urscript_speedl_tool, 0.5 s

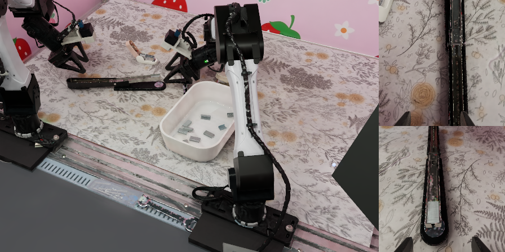R -70 750 1023, -86 51 5, 5 -1 100, 58. L -324 724 1040, 60 80 5, -2 7 -100, 49. Camera 795, -1 69 73, 100 2 0

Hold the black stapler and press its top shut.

speedl(in_tool([0.000, 0.001, -0.001, 0.00, 0.00, 0.00]), a=5) # right
rq_move(101) # right
speedl(in_tool([-0.032, 0.012, -0.006, 0.00, 0.26, -0.05]), a=5) # left
rq_move(120) # left
